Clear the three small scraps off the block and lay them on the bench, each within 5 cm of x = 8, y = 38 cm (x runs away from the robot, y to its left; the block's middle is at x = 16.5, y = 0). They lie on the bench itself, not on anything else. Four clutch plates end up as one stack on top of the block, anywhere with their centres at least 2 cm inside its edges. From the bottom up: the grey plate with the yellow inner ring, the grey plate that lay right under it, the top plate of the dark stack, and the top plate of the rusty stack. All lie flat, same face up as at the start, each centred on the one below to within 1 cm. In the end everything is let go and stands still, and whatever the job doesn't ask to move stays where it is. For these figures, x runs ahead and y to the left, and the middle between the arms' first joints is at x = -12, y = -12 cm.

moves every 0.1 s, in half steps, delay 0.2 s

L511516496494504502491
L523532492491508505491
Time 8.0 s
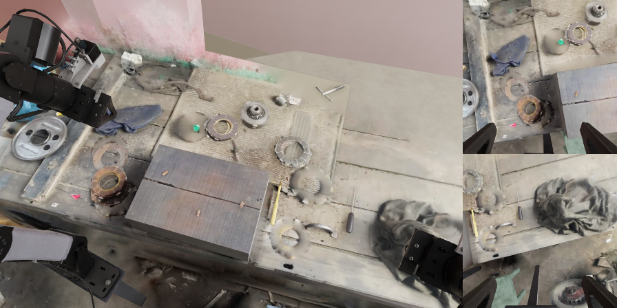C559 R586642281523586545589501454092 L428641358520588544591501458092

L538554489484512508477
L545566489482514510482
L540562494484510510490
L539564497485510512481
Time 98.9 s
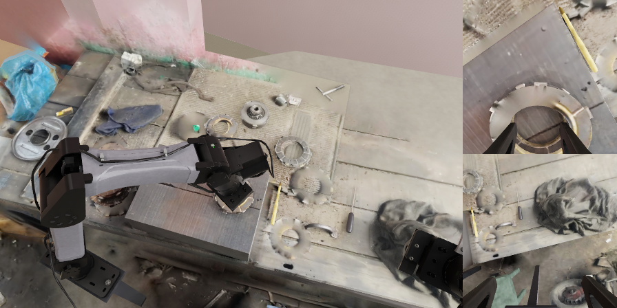C559 R586642281523586545589501454092 L503693331515597520567505426048

L499500504498500501520
L498506505499500503520
L498506505499500503520
L498508505499500503520
L496508506499500503520
L496510506499500503520
L496514506498500505520
L496518506498500505520
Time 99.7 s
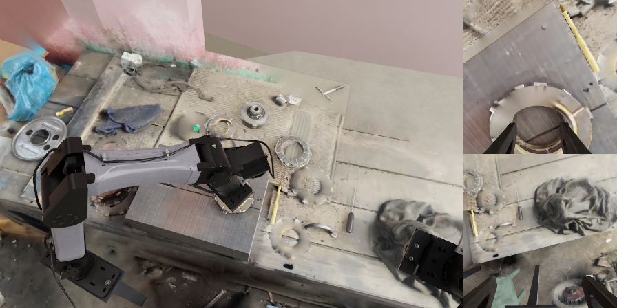C559 R586642281523586545589501454092 L503693331515597520567505426048

L496520506498500507520
L496520506498500505520
L500500500500500500520
L500500500500500500520
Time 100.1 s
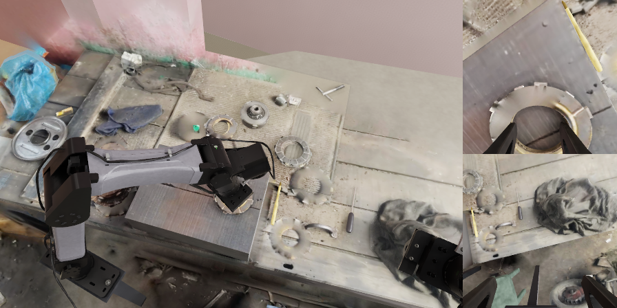C559 R586642281523586545589501454092 L503695331513597519567505426048

L500500500500500500520
L500500500500500500520
L500500500500500500496
hold
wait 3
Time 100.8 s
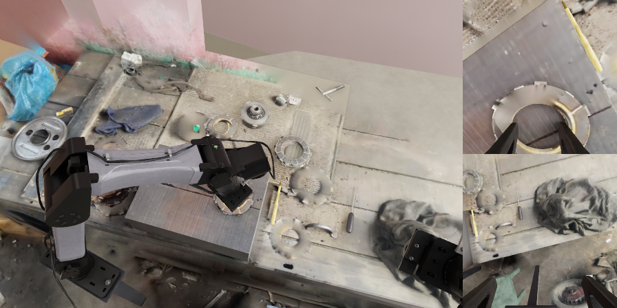C559 R586642281523586545589501454092 L503695331513597519567505426045

hold
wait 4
L500500500500500500479
L500500500500500500479
L500500500500500500488
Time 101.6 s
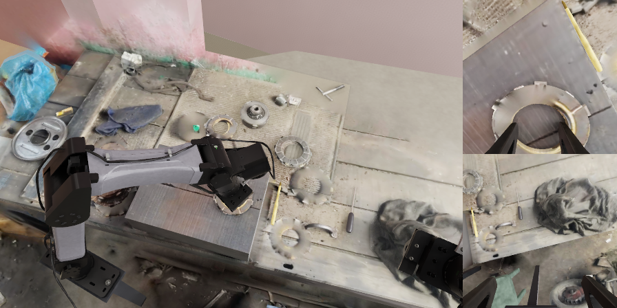C559 R586642281523586545589501454092 L503695331513597519567505426035

hold
hold
hold
R494508519500498500495 L500480500
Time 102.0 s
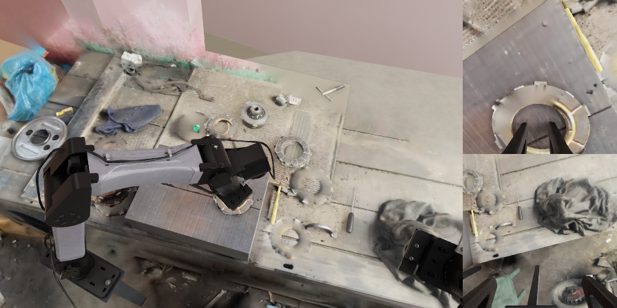C559 R586642281523586545589501454092 L503695331513597519567505426024

R489516540500498500495 L500458500
R484526565499498498487 L479444505500496500500
R486538581499500498489 L456442509500492500500
R492542586499502496494 L432446511499490503500
R497540588501504496490 L412448516500482500500
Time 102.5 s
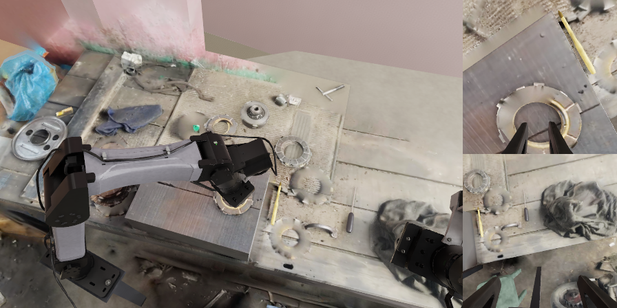C559 R581644289519587546591502459078 L503691331514597519568505427024

R498536590504506492490 L397460515499474498500
R498534590504506492494 L390476513496470501500
R494536591504506492489 L393484514496466501500
R494536591504504492489 L396488517498466501500
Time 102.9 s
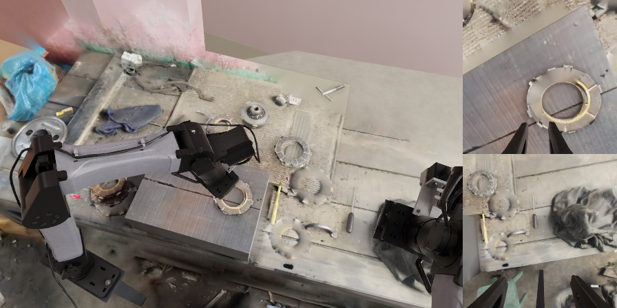C559 R578650301518587546592501461069 L491685335513597521575504434024

R494536591504504492494 L396490513498466501500
R494534591504504492490 L396490513500464500494
R492530594506504492490 L397490515500464500494
R491524596507504491494 L396492513500464500500
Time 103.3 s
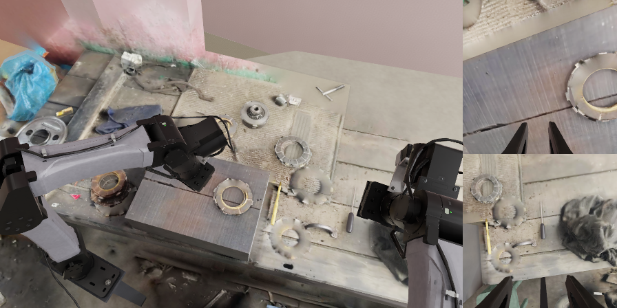C559 R574657314518587545593500463054 L477684338509597521585504447021

R493514600509504490489 L395492514500464500500
R493512600511502490489 L394494512500466500500
R492514598509502490494 L396494511498466501500
R489520597507502491489 L398496510498466501495
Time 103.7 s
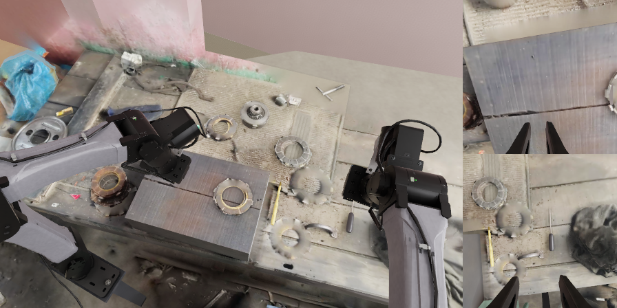C559 R571663327519587545594498465039 L463683342507597522593502463018

R488520599508502493490 L399498508498468501495
R487522598508502493495 L399500503498468501500
R487524596508502493489 L401500501498470501500
R485524596507502491489 L403500502496470499500
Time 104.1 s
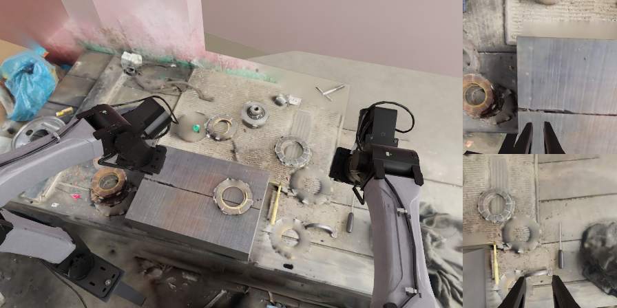C559 R568668340519587546594497467029 L448683346503597524598502481014

R484526594507502491494 L405502501496472499500
R484530594506500492494 L411504499496474499500
R485536590506500492494 L418504495496478499500
R486538587504500492500 L423504493495480498500
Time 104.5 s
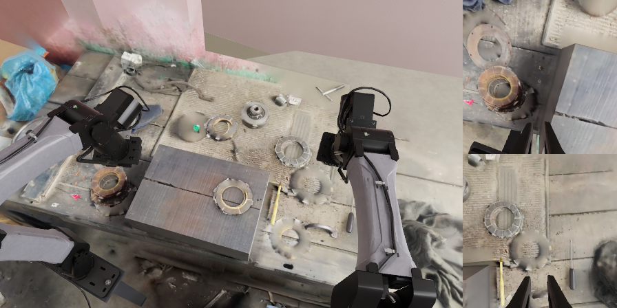C559 R564673354519585548595496469017 L434683350498597524600502500014

R484548582504500492500 L433504491497484497500
R483554578506500492500 L444506490497488497500
R482562570504502492500 L452506489497490497500
R484566569506502492500 L463506490497496497500
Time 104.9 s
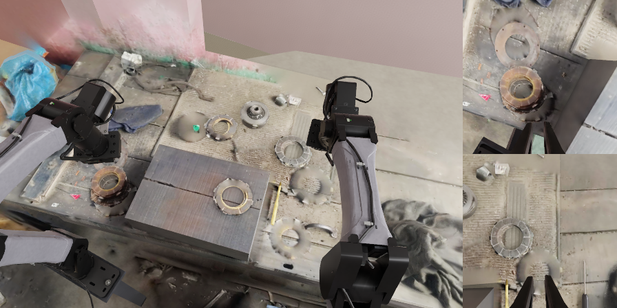C559 R561679367519584551596495471014 L422683352495597523599502513014

R487568572507500491500 L473506488
R490570567508500493500 L481508488
R491576560508500493500 L489506487
R494576551507500491500 L493504487
